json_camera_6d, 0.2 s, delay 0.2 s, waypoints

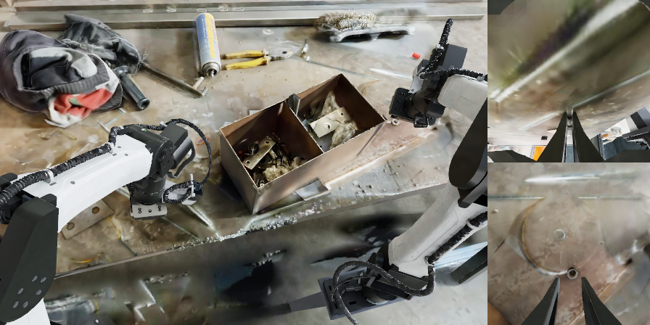R 409 -129 815, 11 3 99, 95 29 -11, 31. L -223 105 708, -32 50 81, 24 87 -44, 7. Camera 700, 4 -45 -89
{"right": {"position": [0.409, -0.129, 0.815], "rotation": [0.290, -0.957, -0.007, 0.951, 0.289, -0.111], "gripper": 0.031}, "left": {"position": [-0.223, 0.105, 0.708], "rotation": [0.917, -0.049, 0.396, 0.237, 0.866, -0.441], "gripper": 0.007}}

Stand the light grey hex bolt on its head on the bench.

{"right": {"position": [0.409, -0.129, 0.815], "rotation": [0.293, -0.956, -0.011, 0.950, 0.292, -0.112], "gripper": 0.031}, "left": {"position": [-0.221, 0.098, 0.695], "rotation": [0.920, -0.053, 0.389, 0.240, 0.860, -0.449], "gripper": 0.002}}
